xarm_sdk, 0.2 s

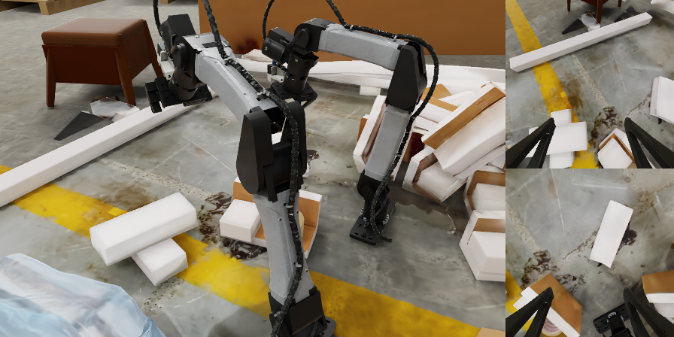R 299 -265 240, 30 -19 -93, -50 -86 1, 93. L 453 11 329, 66 -33 -68, -46 -89 -1, 93. Camera -143 626 684, 44 -72 -54, -85 -52 0
right.set_servo_cartesian([298.8, -264.6, 240.3, 179.3, -20.8, -30.0])
right.set_gripper_position(845)
left.set_servo_cartesian([452.8, 11.2, 329.1, -178.9, -47.2, -28.0])
left.set_gripper_position(850)

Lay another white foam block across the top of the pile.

right.set_servo_cartesian([273.2, -330.6, 272.0, 181.0, -23.3, -30.7])
right.set_gripper_position(850)
left.set_servo_cartesian([462.4, -64.2, 293.6, -178.9, -49.4, -31.1])
